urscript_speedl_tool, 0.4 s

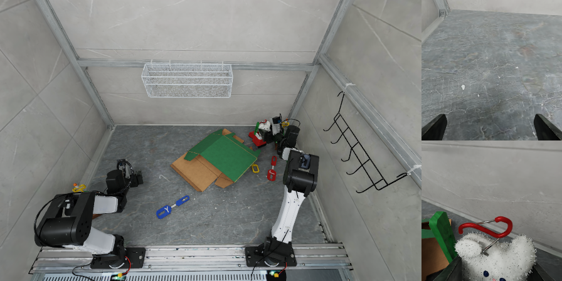R 322 742 728, -45 19 87, 89 -2 46, 61. L -388 820 480, -12 47 87, 99 0 14, 94. Camera 876, 2 76 65, 100 -2 0

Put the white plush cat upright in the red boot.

speedl(in_tool([-0.001, 0.001, 0.001, 0.00, 0.00, 0.00]), a=5) # right
rq_move(55) # right
speedl(in_tool([0.000, 0.000, 0.000, 0.00, 0.00, 0.00]), a=5) # left
rq_move(0) # left
